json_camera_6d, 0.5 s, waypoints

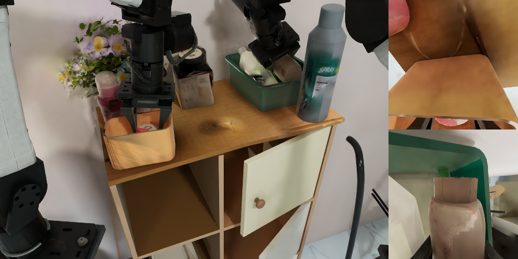R 216 -169 789, 41 39 83, 84 -53 -16, 47. L -92 -2 618, -7 86 50, 100 3 8, 45. Camera 428, -6 -80 -60
{"right": {"position": [0.216, -0.169, 0.789], "rotation": [-0.372, -0.754, 0.542, 0.835, -0.526, -0.159], "gripper": 0.047}, "left": {"position": [-0.092, -0.002, 0.618], "rotation": [-0.054, -0.507, 0.860, 0.996, 0.030, 0.081], "gripper": 0.045}}

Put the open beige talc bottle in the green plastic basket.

{"right": {"position": [0.219, -0.166, 0.784], "rotation": [-0.374, -0.749, 0.548, 0.841, -0.522, -0.140], "gripper": 0.002}, "left": {"position": [-0.094, 0.003, 0.619], "rotation": [-0.048, -0.516, 0.855, 0.995, 0.049, 0.086], "gripper": 0.000}}
